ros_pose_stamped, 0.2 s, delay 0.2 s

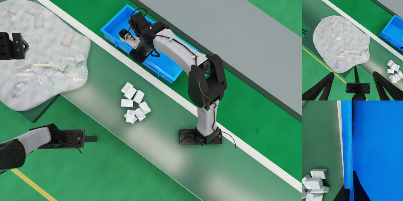R 361 -24 67, 10 23 -97, 79 -61 -7, 4. L 269 358 315, 47 1 -89, 2 -100 0, 92. Camera -4 -5 849, 20 -10 -97, -2 -100 10
right_pose: {position: {x: 0.3607, y: -0.0244, z: 0.0671}, orientation: {x: -0.892, y: -0.434, z: -0.096, w: 0.083}}
right_gripper: {position: 0.0038}
left_pose: {position: {x: 0.2688, y: 0.3585, z: 0.3146}, orientation: {x: -0.971, y: -0.010, z: -0.240, w: 0.003}}
left_gripper: {position: 0.0920}

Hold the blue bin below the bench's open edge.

right_pose: {position: {x: 0.3690, y: -0.0197, z: 0.1119}, orientation: {x: -0.884, y: -0.437, z: -0.148, w: 0.079}}
right_gripper: {position: 0.0000}
